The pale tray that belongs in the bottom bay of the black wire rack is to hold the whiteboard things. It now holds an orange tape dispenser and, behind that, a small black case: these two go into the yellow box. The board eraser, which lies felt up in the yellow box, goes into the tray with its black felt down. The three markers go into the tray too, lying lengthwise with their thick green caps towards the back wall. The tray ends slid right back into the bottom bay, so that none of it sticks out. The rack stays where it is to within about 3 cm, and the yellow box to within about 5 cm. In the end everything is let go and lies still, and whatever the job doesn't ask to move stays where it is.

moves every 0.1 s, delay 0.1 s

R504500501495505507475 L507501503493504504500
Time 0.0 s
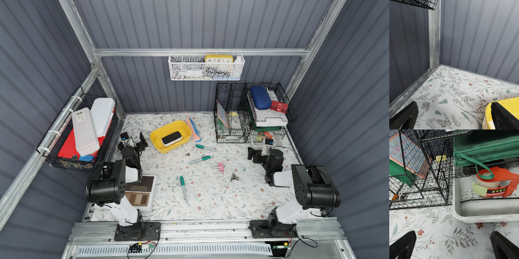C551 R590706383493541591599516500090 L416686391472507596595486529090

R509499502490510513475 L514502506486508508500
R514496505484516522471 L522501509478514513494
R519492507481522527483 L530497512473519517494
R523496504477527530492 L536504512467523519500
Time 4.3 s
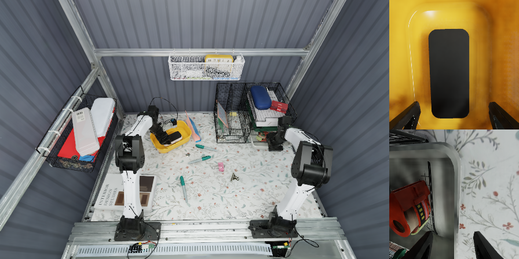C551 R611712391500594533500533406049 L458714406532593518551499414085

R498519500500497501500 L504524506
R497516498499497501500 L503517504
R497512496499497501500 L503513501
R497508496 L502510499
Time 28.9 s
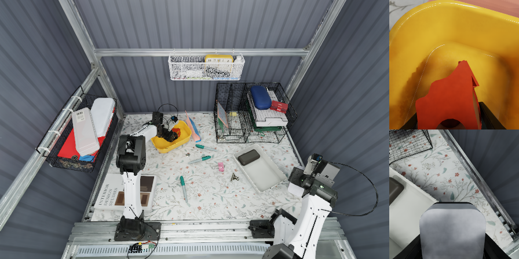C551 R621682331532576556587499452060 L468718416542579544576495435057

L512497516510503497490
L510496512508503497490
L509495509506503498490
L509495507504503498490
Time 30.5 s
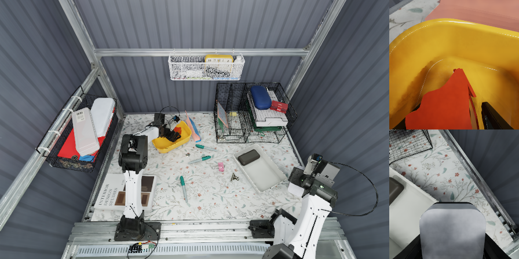C551 R621682331532576556587499452060 L471720420546574548574498432067

L499493501
L499493501
L499493501
L499494501
L499495501
L499498500
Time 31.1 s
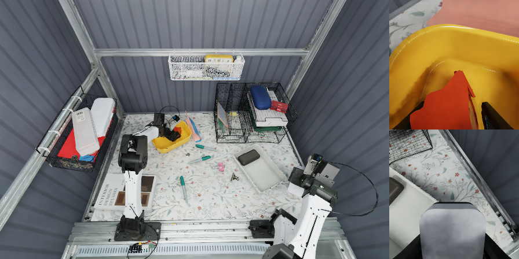C551 R621682331532576556587499452060 L471718421546574549574499432067

hold
hold
L499502499
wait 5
L499502499
L498484498
L497466497
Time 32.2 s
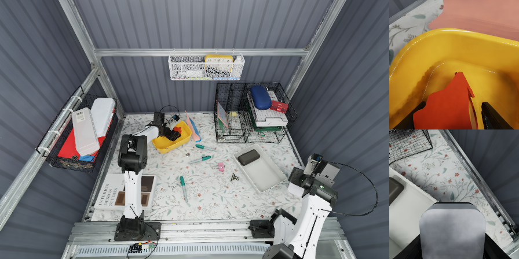C551 R621682331532576556587499452060 L471717421546574549574499432067

L496445495
L495429496
L495432494
L496444490
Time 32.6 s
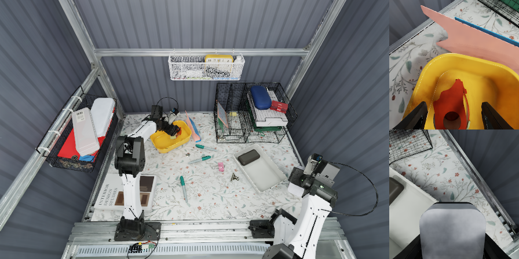C551 R621682331532576556587499452060 L471699421547571552574501432067

L507470480494501501504
L518489472492502502500
L536501461492503503512
L555504454493504503510
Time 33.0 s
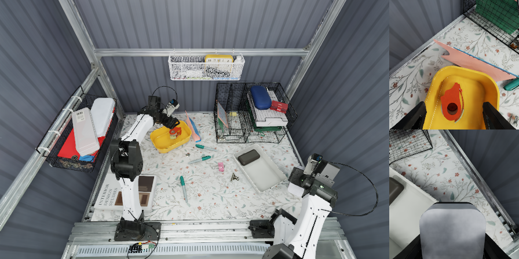C551 R621682331532576556587499452060 L473684418547571553573502432072

L565504451494504504507
L565502455496503504500
L561504461498500503500
L559507465498499503500
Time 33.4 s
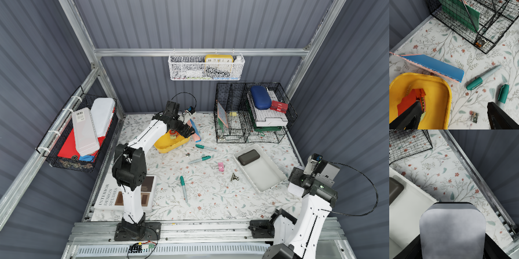C551 R621682331532576556587499452060 L496683401549574545566502425081

L560510469499499503500
L562511472500499503500
L563515475500499503500
L565520478500499503500
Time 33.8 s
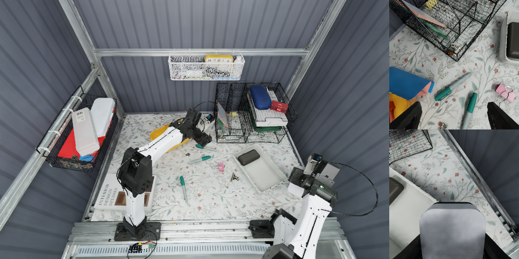C551 R621682331532576556587499452060 L519683388550575543562504421081

L567527485501498503500
L569534488501498504500
L569539490501498504500
L569539493501499503500
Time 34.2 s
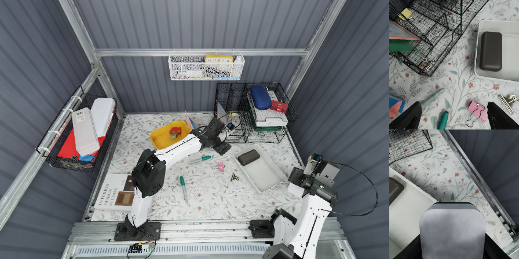C551 R621682331532576556587499452060 L542687378551575542558506418081

L568540496502499502500
L566542497502499502500
L558543498501499503500
L549544498500499503500
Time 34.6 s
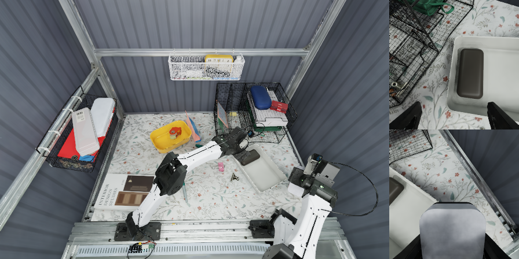C551 R621682331532576556587499452060 L566694374554572543555509417081

L533541499499499505500
L521538499499498506500
L508533500498498506500
L500531499498497506500
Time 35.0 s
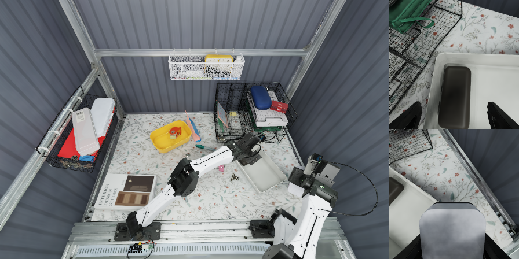C551 R621682331532576556587499452060 L580699374556570544553510416081

L496529499497498506500
L497528500498498506500
L497528499498498506500
L498528500498498506500
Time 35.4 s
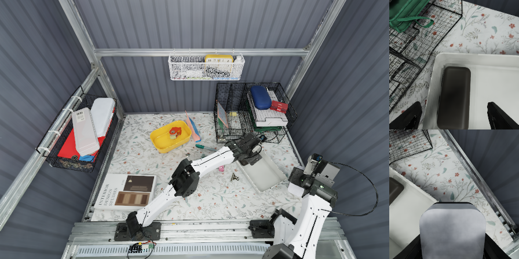C551 R621682331532576556587499452060 L580700374555571544554510416081

L498526499498499505500
L499519498498500504500
L499508499
hold
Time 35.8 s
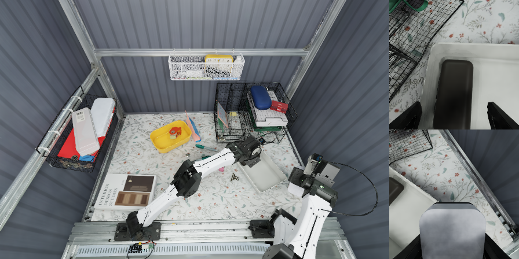C551 R621682331532576556587499452060 L579707374551575543554511417081

L501496501
L501497501
L501498500
hold
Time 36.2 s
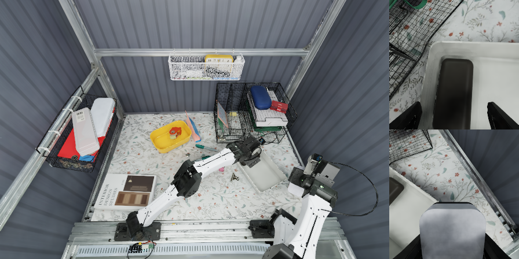C551 R621682331532576556587499452060 L579707373551575543554511417081

L501498500
L501498500
L501498500
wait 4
L502507501
L504515501
L507522502500501499500
L509527503
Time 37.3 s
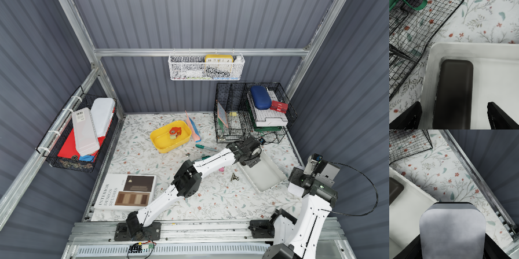C551 R621682331532576556587499452060 L580707374551574543554511417081

L508528503
L507524502500502499500
L506517502
L504515503
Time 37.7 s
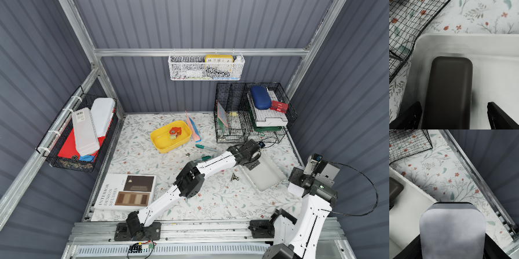C551 R621682331532576556587499451060 L581715374551575543554511416081

L502518502499501499500
L500523501498502500500
L499524499496503499500
L499524498494504499500
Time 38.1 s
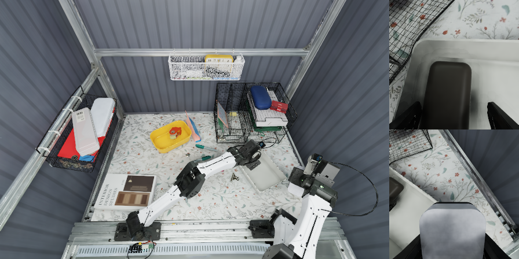C551 R621682331532576556587499451060 L583716374554573543554510416081

L499522494493506499500
L499522489491508499500
L500522487491509499500
L499521484490510500500
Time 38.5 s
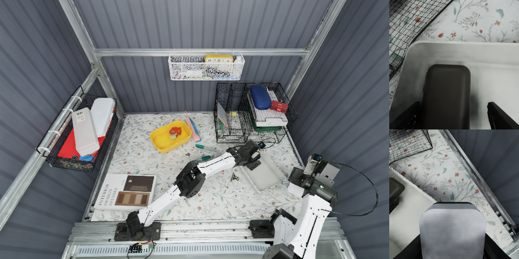C551 R621682331532576556587499451060 L585717374558571540551506414081

L497517489492508501493
L496513493494505501493
L495513496496504502495
L495512497497503502500
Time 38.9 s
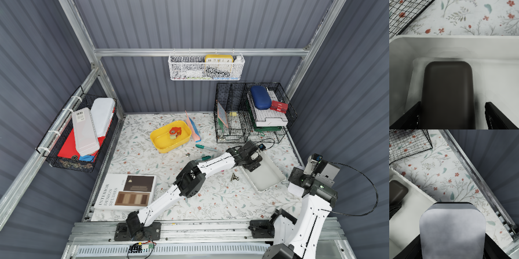C551 R621682331532576556587499451060 L586719371561572533546501411075

L495512497497503502500
L494513498497502503500
L494512498497502503500
L495509499498501502500
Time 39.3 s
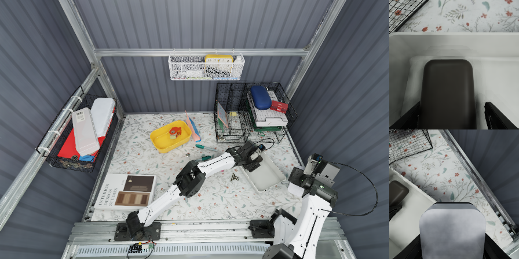C551 R621682331532576556587499451060 L585720370561573531545500411075

L497507500499500502460
L498505501500500501460
L500501501500500500460
L500501501500500500460
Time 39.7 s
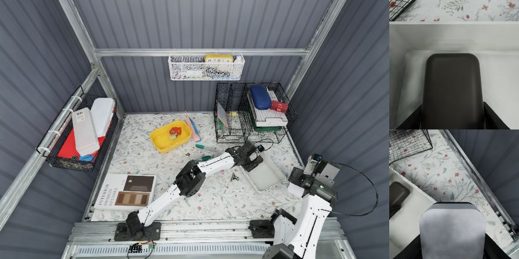C551 R621682331532576556587499451060 L584721370560574529544499410062

L500500501500500500460
hold
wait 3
L499483500501500499490
L497465498
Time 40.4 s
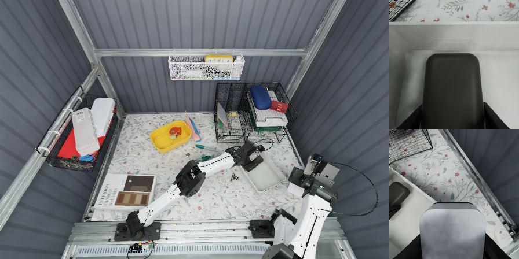C551 R621682331532576556587499451060 L584721370560574529544499410062

L495443497502500496490
L493420496504500493490
L493402497506500490490
L496386500509499485490
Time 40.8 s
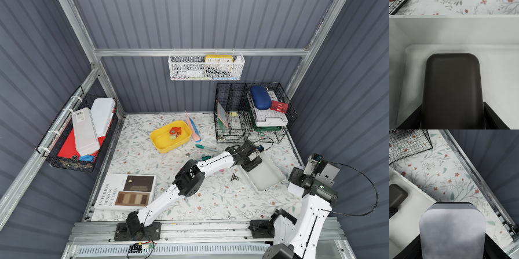C551 R621682331532576556587499451060 L582719368558577527543499410062

R489503514497504508490 L494391502509497484490
R479505528494508515490 L487409502508495487490
R465509546491515523490 L465435504503486491490
R461510553488523526490 L447454506500477494490
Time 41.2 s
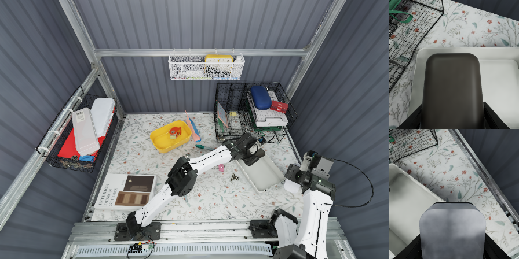C551 R616684337524581553588505452060 L578699367562572530544499410062

R460514555486531524490 L430461510498470495490
R461517554484535520490 L426455516500465493490
R461521551484536513490 L426450521501463491490
R462524549483535508490 L425452522502462491490
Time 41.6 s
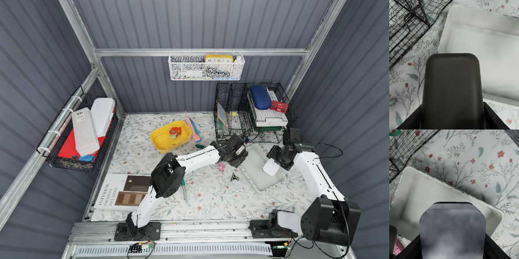C551 R601691358511594533574514435060 L555701367547580537565496424062

R467525539484531503490 L425458523502462492490
R472524531485528500490 L422466523502462494490
R481518518487522498490 L421472524502462495490
R487514510489517497490 L418476523501463497490
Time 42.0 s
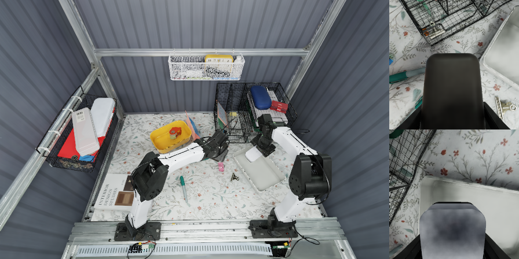C551 R589699376511598518554509416060 L531697373532581548587494452062

R495508498491511496490 L417478523501464497490
R500505491492507496490 L417479524502464498490
R502503488493504496490 L417480524502465499490
R502502489494502497490 L419481525503466499490
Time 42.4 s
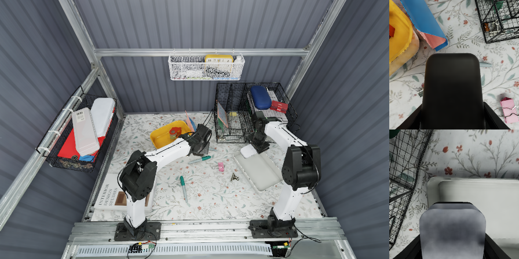C551 R586701379513598512545505411060 L505698381512585552599495485062

R502502491494501497490 L419483526503467500490
R501502491494501497490 L419484526503467501490
R501503492495500497490 L422485528504468502490
R500503493496500498490 L425485531504469503490
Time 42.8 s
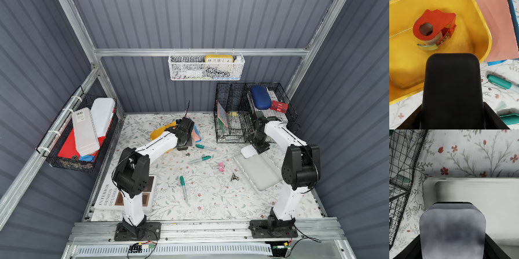C551 R587701378515598510543502410060 L479699390494586550598496518062

R501502496 L435488531504473503490
R501501498 L442492526503475503490
L455491517503481503490
L466488512504485503490
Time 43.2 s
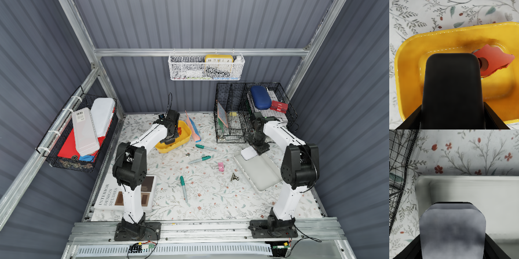C551 R587702377516598506543499410060 L459700400480587546590498543062

L480485507505490503490
L489483505505493503490
L494483503505495503490
L495484502505496503490
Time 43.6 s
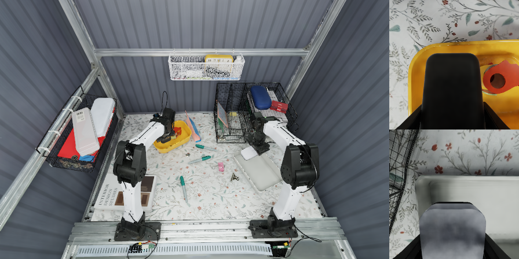C551 R587702377516598506543499410060 L454701402476587543587499550062

L495484502505496503490
L495484502505496503490
L496485502504497502490
L497487502504498501490
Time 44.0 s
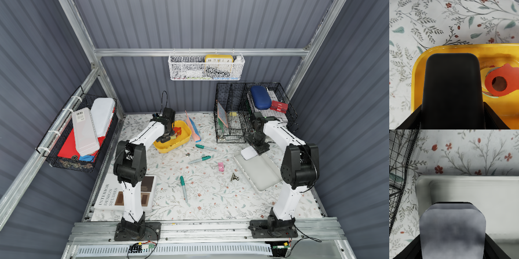C551 R587702377516598506543499410060 L453700403473586544585500552062

L499489501503499500490
L500491500
L500491500
L500491500
